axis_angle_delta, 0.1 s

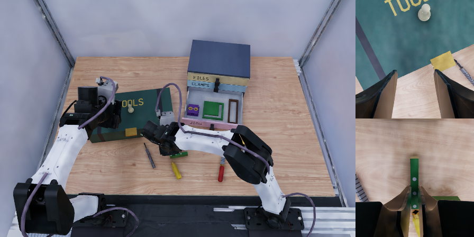R 252 62 35, 49 4 -87, 16 -99 4, 10. L 320 272 161, 67 -19 -72, -26 -96 0, 51. Camera -176 13 974, 52 2 -85, 1 -100 -1

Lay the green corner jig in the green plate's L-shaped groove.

right position: 1.1 -4.8 8.5; rotation: 0.08 0.01 1.00 10.3; gripper: 0.0
left rotation: 0.20 0.62 -0.76 0.1; gripper: 5.2
